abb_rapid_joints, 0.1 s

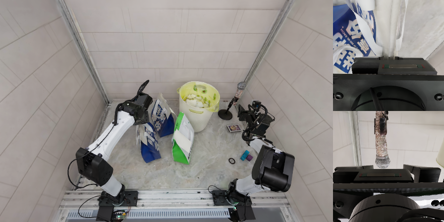R joints -26 86 45 42 -24 -2, 443 -438 279, 100 -2 -1, 2 100 -4, 55. L joints -24 92 94 -69 -19 -33, 358 203 256, 48 13 -87, -22 98 3, 16. Camera -131 56 899, 65 -1 -76, -1 -100 1
T_ROB_R: MoveAbsJ [-25.5,86.2,44.7,41.7,-23.8,-2.0], vmax, fine, tool0;
T_ROB_R: g_MoveTo 54.6;
T_ROB_L: MoveAbsJ [-24.0,91.9,94.3,-68.5,-19.1,-33.4], vmax, fine, tool0;
T_ROB_L: g_MoveTo 15.8;

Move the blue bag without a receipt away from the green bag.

T_ROB_R: MoveAbsJ [-28.0,72.4,46.8,12.4,-32.3,-6.4], vmax, fine, tool0;
T_ROB_R: g_MoveTo 60.2;
T_ROB_L: MoveAbsJ [-16.9,91.7,99.0,-69.7,-14.4,-24.7], vmax, fine, tool0;
T_ROB_L: g_MoveTo 0.0;
